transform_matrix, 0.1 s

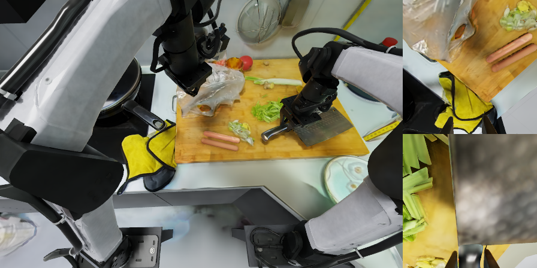R 337 -270 87, -5 4 -100, -93 -36 3, 22. L 354 35 244, 19 -8 -98, -74 -66 -9, 25. Camera 58 10 546, 48 -1 -87, -2 -100 0
right matrix: 0.362 -0.931 -0.050 0.337 -0.931 -0.364 0.037 -0.270 -0.053 0.033 -0.998 0.087; gripper: 0.022
left matrix: 0.641 -0.744 0.188 0.354 -0.745 -0.662 -0.083 0.035 0.186 -0.086 -0.979 0.244; gripper: 0.025

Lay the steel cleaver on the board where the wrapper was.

right matrix: 0.101 -0.995 -0.008 0.360 -0.995 -0.102 0.024 -0.249 -0.025 0.006 -1.000 0.098; gripper: 0.000
